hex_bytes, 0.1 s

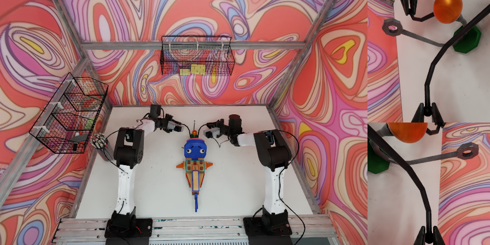R 154 823 647, -72 35 60, -9 -91 41, 10. L -26 820 652, 79 50 35, -21 76 -61, 10. Camera 891, 0 78 63, 100 0 0

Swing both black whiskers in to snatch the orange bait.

8148128218088297EDF518067F98277E082680FF4C
